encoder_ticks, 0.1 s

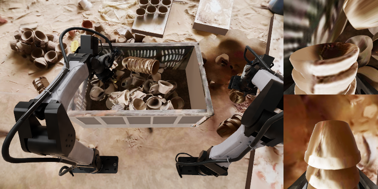R joints -31 111 71 -29 5 -10, 360 -460 31, 27 -26 -93, -38 -91 14, 71. L joints -3 97 73 -37 1 49, 419 207 128, 49 -4 -87, -69 -62 -36, 80. Camera 0 0 748, 41 4 -91, 1 -100 -4
1700,3307,2853,1718,2105,1929,71,2014,3151,2875,1632,2065,2607,80

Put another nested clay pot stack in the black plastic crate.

1713,3256,2886,1658,2108,1941,30,2001,3117,2939,1567,2059,2594,87
